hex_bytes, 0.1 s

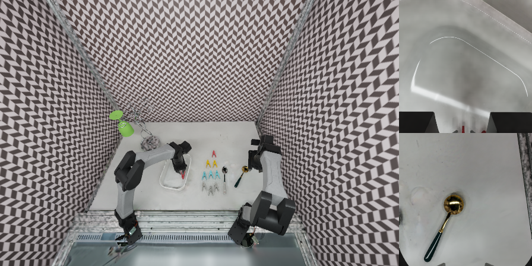R 298 743 340, 8 96 28, 98 -3 -18, 49. L -134 865 387, -6 99 11, 94 2 35, 15. Camera 881, -1 77 64, 100 2 0

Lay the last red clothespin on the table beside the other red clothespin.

8008008008008008005997F87FD8078057EB802FFF
